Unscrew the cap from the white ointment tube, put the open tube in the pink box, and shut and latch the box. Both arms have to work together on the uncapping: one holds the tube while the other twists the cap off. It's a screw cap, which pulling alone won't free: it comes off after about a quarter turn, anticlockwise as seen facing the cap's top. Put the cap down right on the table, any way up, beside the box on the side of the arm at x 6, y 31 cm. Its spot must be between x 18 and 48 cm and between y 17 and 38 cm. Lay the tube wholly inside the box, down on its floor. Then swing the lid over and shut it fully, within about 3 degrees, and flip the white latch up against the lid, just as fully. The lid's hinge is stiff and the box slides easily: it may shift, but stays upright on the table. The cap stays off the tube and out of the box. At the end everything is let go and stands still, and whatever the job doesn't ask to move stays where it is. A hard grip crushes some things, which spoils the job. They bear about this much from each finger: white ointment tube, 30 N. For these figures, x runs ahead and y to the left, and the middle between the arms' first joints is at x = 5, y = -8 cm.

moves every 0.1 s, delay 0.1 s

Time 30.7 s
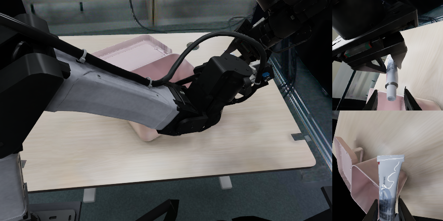C552 R545603370454585527573553456026 L540599358534527590544580459036

hold
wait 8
L500499501500500500495
L501498501500500500495
L500498501500500500492
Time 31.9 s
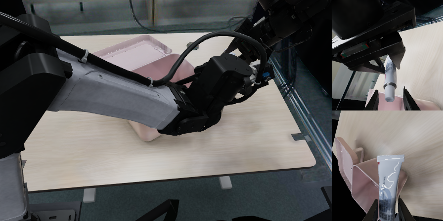C552 R545603370454584527572554457026 L540599359535527590544580459032

L500500501500500500492
L499501500499500501492
L499501500499499501492
L499501500499499500492
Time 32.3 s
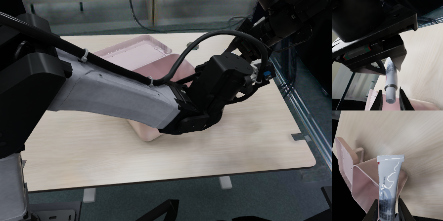C552 R545603370454584527572554457026 L541598359535527590544580459021

L498501500500499500492
L498502500492494480493
L498502500484488459494
L498502500477483441495
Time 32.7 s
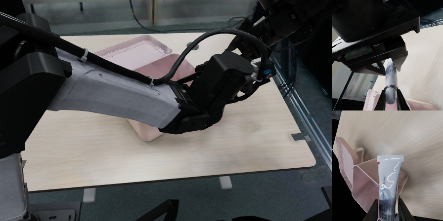C552 R545603370453584527572554457026 L541598359535527590555572457014

L498502500473480432495
L498502500472479428506
L498502500471478426500
L498503499471478425500
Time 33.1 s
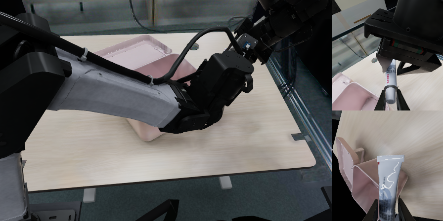C552 R545603370454584527573554457026 L541598359535526590589519459014

L498502499471478425500
L499503498471479425500
R498500498 L499503498471479425500
R498500498 L498502497478485446500
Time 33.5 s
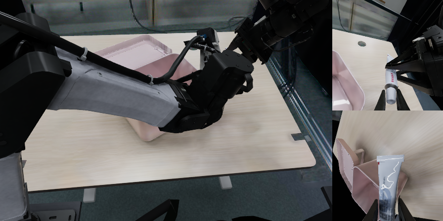C552 R546603371454584528572554457026 L541598359534526590582446484014

R498500498 L498502496486491466500
R498500498 L496500492492495483500
R498500498 L495500488496498492500
R498500498 L494499488497499496500
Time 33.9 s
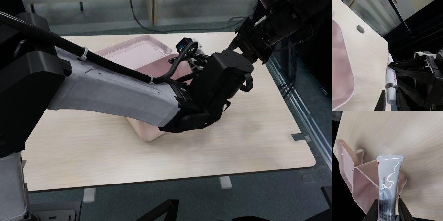C552 R546603371454584528572554457026 L541598359534527590558418502014

R498500498 L493499487
R498500498 L492498484
R499500499 L491498483
R499500499 L491497482
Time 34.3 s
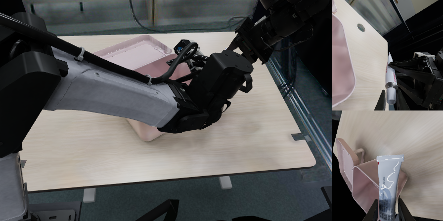C552 R546603370453584527572554457026 L541597358535527590556417503014

L491497482
L492498485
L493498487
L492498490
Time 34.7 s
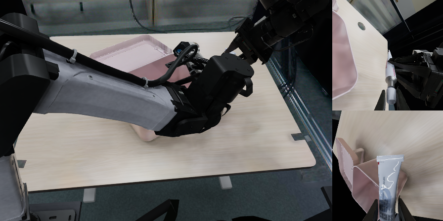C552 R546603370453584527572554457026 L541597356535527589556417503014

L491498491
L491498491
L491498492
L491497492
L491497492
L491498492
L491498492
L491498492
L492498492
L492498492
L492498492
L492498492
L492498492
L493497494
